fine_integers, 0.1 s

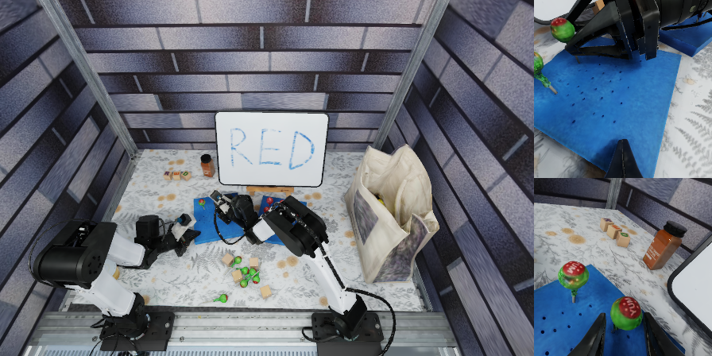R 418 112 60, 68 68 -27, 73 -62 30, 36. L 293 181 30, 55 -67 -50, -79 -61 -5, 0. Camera -142 -76 873, 64 0 -77, 0 -100 0
41827,11248,5982,-19648,-11978,-16988,3597,29291,18142,3035,21502,-11009,12785,0

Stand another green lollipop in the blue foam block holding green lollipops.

39925,9658,7844,-19328,-11745,-17231,3474,28328,18291,1887,21921,-10737,11962,0
